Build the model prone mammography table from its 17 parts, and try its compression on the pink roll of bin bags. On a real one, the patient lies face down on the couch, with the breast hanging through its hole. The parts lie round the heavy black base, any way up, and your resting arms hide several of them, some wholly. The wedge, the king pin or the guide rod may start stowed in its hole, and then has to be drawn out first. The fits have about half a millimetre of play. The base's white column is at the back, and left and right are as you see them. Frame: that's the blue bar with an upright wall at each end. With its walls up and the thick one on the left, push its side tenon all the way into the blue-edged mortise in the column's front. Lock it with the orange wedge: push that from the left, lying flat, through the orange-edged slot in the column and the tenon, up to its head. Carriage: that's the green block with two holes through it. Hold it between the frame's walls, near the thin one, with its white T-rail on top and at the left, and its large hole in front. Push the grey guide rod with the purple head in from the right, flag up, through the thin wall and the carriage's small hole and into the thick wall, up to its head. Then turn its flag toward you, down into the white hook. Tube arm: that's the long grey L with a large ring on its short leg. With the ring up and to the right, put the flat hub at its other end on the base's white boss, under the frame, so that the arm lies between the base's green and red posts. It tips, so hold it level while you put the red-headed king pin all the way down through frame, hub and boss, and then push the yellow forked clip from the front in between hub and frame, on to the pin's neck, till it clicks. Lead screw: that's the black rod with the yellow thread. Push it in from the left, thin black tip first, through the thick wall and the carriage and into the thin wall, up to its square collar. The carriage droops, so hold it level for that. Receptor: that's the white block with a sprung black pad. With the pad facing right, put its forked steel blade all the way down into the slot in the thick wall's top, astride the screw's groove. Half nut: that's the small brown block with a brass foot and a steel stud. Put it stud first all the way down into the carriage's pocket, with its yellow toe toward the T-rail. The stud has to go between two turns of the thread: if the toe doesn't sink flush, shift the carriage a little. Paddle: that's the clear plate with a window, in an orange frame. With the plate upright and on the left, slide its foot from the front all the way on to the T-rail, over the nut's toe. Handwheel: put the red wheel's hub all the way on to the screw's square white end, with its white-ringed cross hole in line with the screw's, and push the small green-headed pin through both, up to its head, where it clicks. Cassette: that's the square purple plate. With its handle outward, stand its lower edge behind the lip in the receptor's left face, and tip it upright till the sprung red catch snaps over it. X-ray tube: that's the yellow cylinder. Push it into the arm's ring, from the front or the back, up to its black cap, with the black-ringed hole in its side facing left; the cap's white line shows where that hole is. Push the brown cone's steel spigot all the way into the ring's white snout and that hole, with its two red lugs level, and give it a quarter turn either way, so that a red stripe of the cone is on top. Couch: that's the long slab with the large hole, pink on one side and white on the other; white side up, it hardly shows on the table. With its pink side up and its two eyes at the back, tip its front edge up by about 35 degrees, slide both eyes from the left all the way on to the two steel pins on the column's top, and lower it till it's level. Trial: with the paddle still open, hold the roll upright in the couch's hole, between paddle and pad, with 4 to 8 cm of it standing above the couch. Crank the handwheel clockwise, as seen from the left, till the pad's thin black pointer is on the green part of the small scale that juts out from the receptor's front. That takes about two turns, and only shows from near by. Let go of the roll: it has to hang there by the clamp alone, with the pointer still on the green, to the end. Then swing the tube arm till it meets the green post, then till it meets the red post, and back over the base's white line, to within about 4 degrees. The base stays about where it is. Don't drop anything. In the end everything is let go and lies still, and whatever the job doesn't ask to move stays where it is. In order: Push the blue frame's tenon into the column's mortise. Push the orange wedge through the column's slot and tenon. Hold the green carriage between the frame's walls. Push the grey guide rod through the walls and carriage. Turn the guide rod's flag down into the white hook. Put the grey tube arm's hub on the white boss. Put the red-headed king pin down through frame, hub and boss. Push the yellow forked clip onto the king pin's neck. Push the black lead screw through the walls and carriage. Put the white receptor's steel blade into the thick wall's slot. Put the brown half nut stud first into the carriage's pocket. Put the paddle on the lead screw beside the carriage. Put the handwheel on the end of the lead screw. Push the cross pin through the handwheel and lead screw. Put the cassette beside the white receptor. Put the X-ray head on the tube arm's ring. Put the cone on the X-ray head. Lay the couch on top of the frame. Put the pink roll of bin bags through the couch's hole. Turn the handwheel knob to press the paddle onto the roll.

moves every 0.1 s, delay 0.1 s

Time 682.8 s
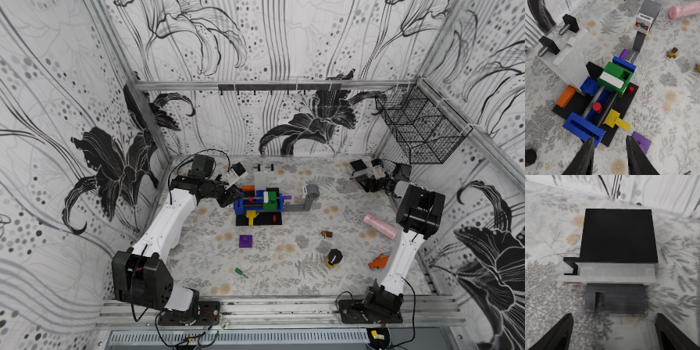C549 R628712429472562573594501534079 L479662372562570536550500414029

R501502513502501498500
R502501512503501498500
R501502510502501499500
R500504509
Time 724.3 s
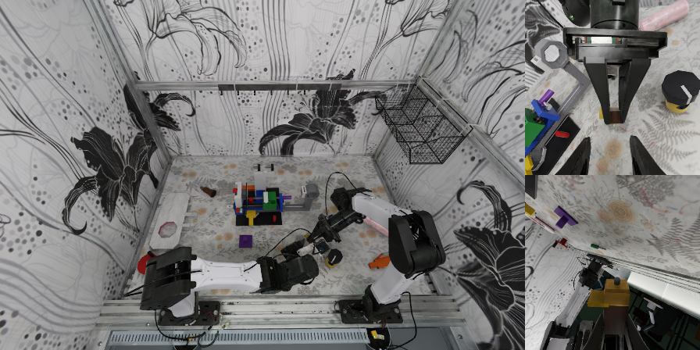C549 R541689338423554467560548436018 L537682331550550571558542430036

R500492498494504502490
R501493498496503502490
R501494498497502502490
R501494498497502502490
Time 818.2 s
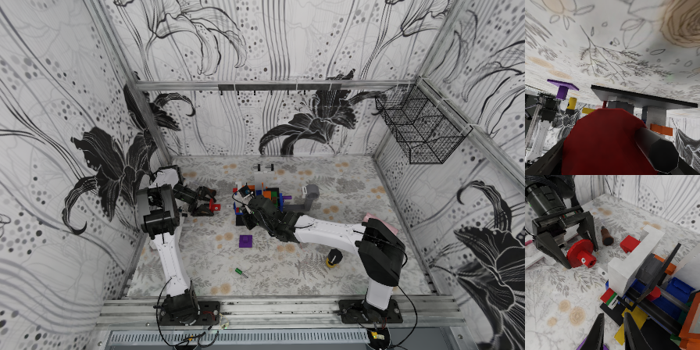C549 R480677368445553565576501565021 L447700381578562491498517598074

L514484494495497495490
L511483494495497495490
L508482493496497495490
L507482493496497495490
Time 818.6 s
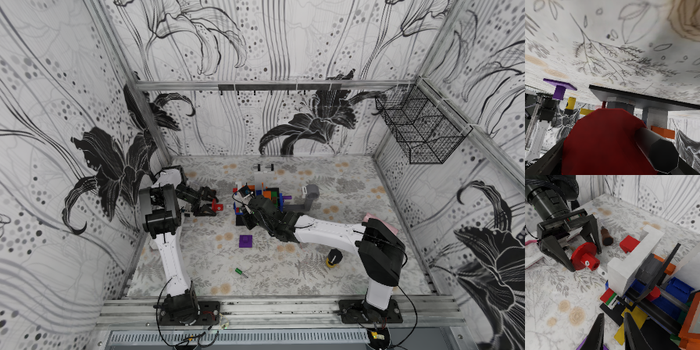C549 R480677368445553565576501564021 L450701381578562490498518598074

L507482493496497495490
L507481493496497495490
L506483493496497496490
L505487493496498497490
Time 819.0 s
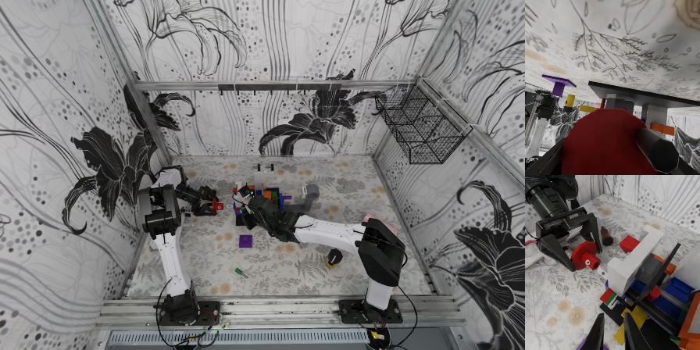C549 R480677368445553565576501564021 L450699381579561492497518598074

L503493494496499498490
L502498496496500499490
L500501497
L500502499
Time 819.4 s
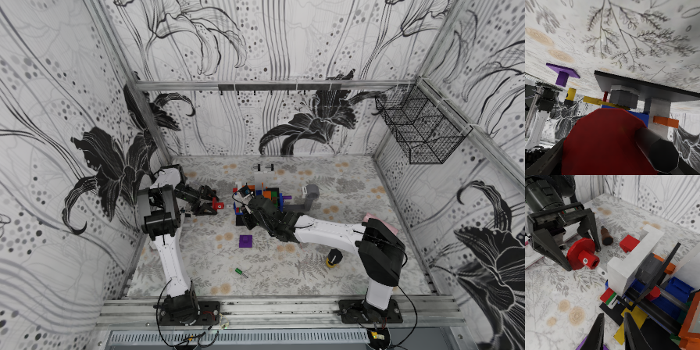C549 R481677368445553565576501564021 L451696380581558491496521598074

L499503501
L499503502
L499503502
L499503502
L499503502
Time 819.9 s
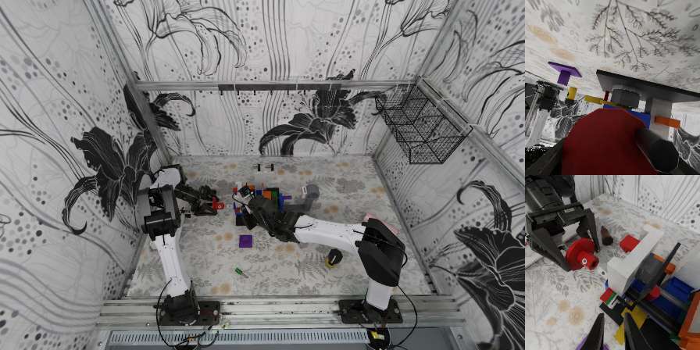C549 R481677368445553565576501564021 L451696379581558490496522597074

L499503501
L500504500
L500504500
L500504499
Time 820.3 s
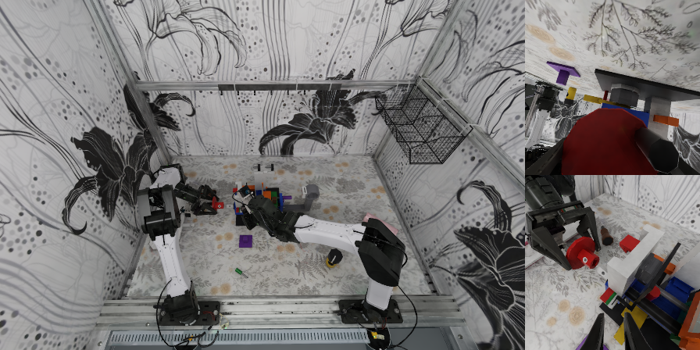C549 R481677368445553565576501564021 L451695380581558491496521598074

L500504499
L500502500
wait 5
L502502500501501501490
L504503500502502501490
L506504500502502501490
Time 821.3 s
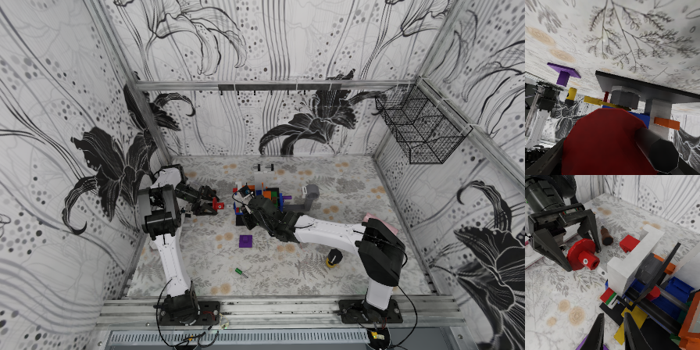C549 R481677368445553565576501564021 L452696380581558490497522598074

L504503499
L502502499
L500502498
hold
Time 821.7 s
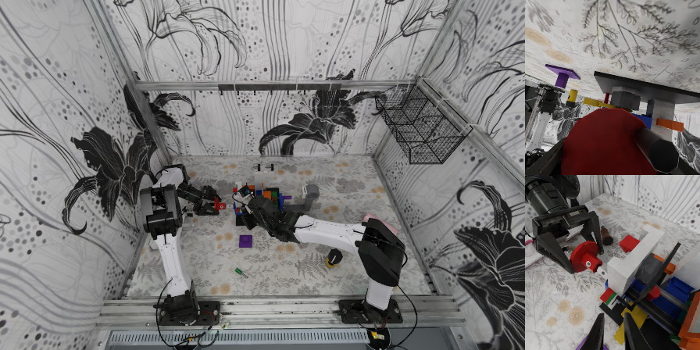C549 R481677368445553565576501564021 L453697380580559489498520598074

L499501498
hold
hold
hold
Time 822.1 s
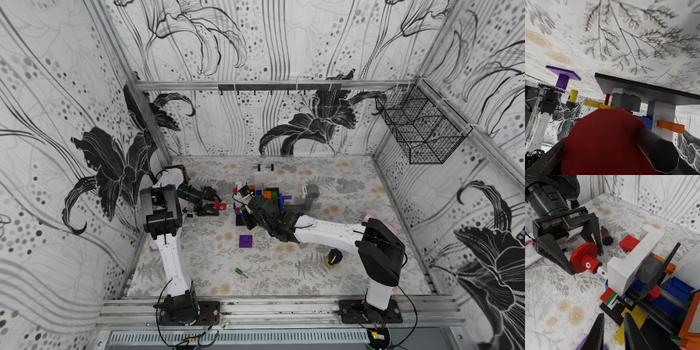C549 R481677368445553565576501564021 L453698379580559489498521598074

L500498501
L500497501
L500497500
L500497500
L500497500
L497494501
L493490501
L496490501
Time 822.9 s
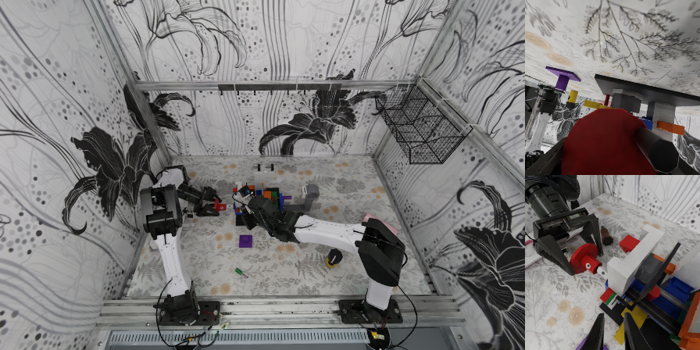C549 R481677368445553565577501564021 L453698379580559489498521598074

L499491501
L501494500
L502494500
L502494500
L501494500
L501494500
L500494500
L500494500
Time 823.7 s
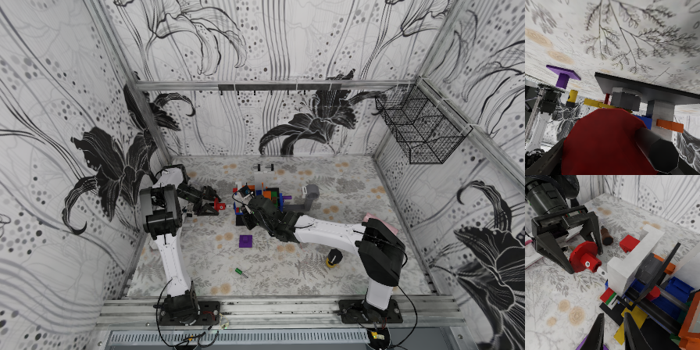C549 R481677368445553565577501564021 L453697380580559489498521598074

L500496500
L501498500
hold
hold
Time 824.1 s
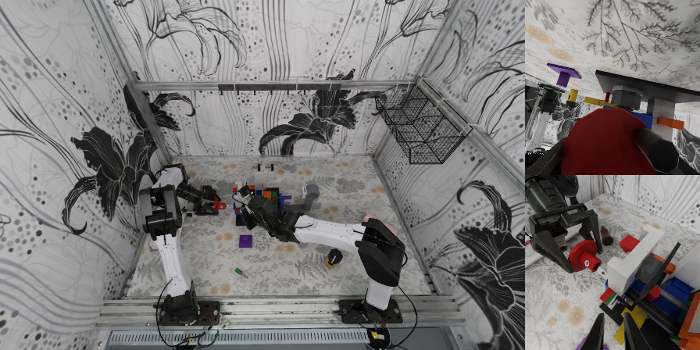C549 R481677368445553565577501564021 L453696379580559489498521598074

hold
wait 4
L502501500502500500490
L504503500
L504503500
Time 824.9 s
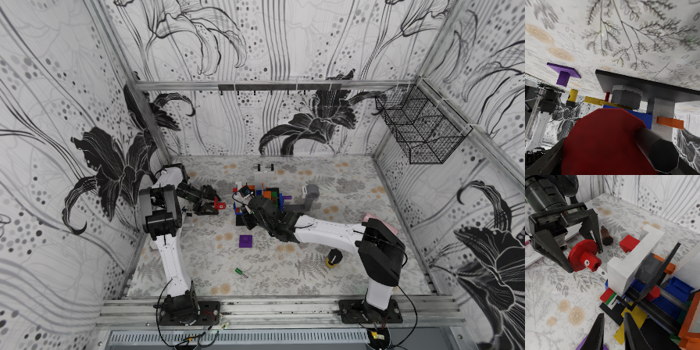C549 R481677368445553565577501564021 L453696380580559489498520598074

L503503500
L502504500
L501504500
L501504500
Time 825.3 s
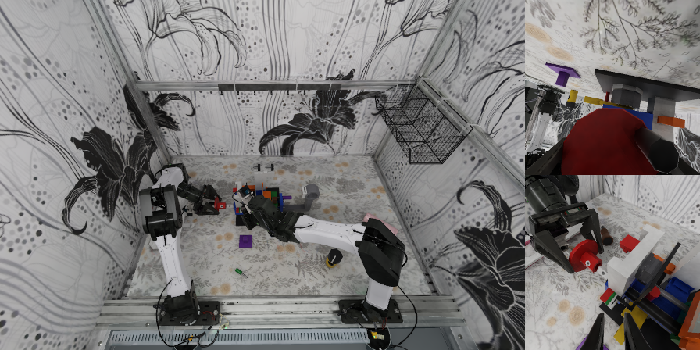C549 R481677368445553565577501564021 L454695380579560490498519598074

L501504500
L501503500
hold
hold
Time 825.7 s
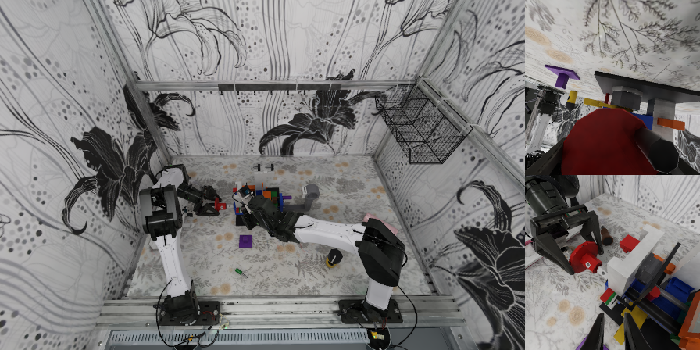C549 R481677368445553565577501564021 L454697379579560490498519598074

hold
hold
hold
hold
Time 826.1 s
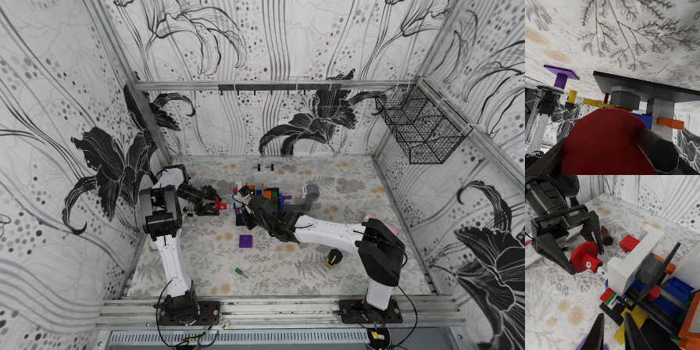C549 R481677368445553565577501564021 L454696380580560490498519598074

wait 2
L501500500
L502500500
L503500500
L504500500
L504500500
L504500501
L502500501
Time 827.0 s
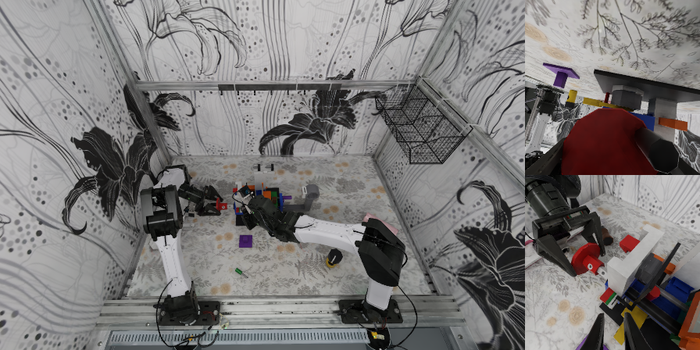C549 R481677368445553565577501564021 L455696379580559490498519598074

hold
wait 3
L503500500500500499490
L506500501
L510500501
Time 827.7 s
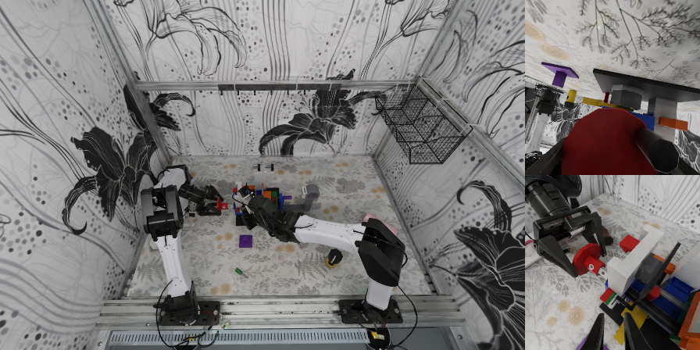C549 R481677368445553565577501564021 L456696380580559490498519598074

L512500501
L511500501
L510500501
L507500501
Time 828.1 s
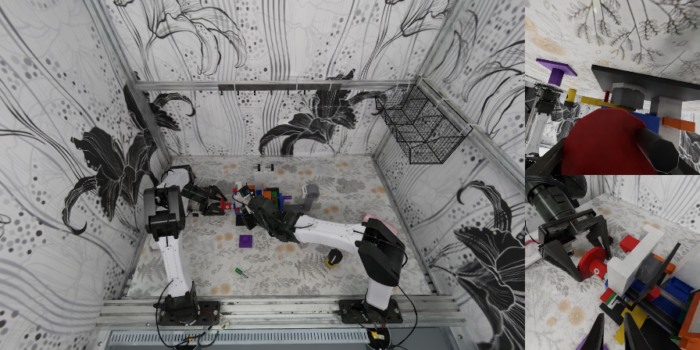C549 R481677368445553565577501564021 L460696380580559490499519598074

L506500501
L506500500
L506499500500500499490
L506498500
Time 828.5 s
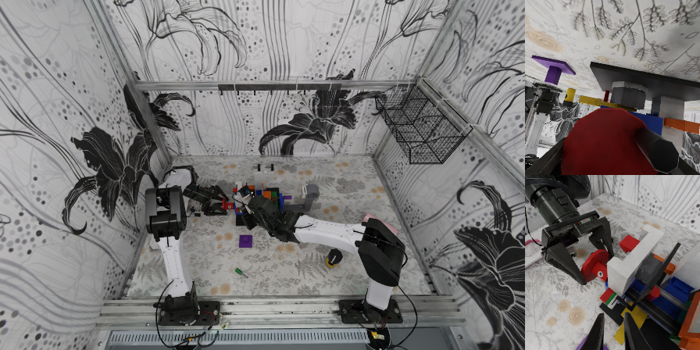C549 R481677368445553565577501564021 L462696380580559490498519598074

L505499500
L505499500
L505499500
L505499500
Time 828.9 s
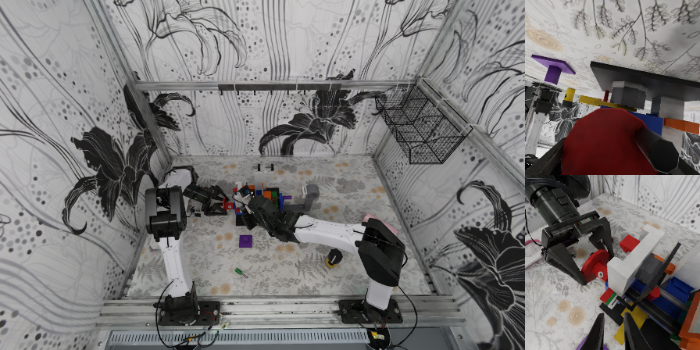C549 R481677368445553565577501564021 L462696380580559490498519598074

L505499500
L505499500
L505499500
L505499500
L504499500
L504499500
L504499500
L504499500
L504499500
L504499500
L504499500
L502500500
L500500500
L500500500500500499518
L501500500500500499518
L501500500500500499516
L493503500
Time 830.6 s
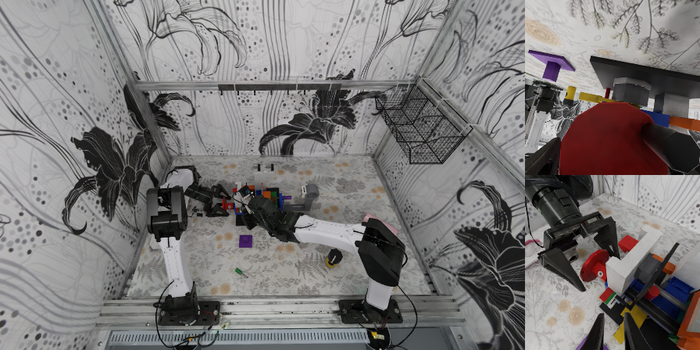C549 R481677368445553565577501564021 L465695379581557489500519598090

L487504501499498503500
L485505501499498503500
L489504500499499503500
L494504499499501503500
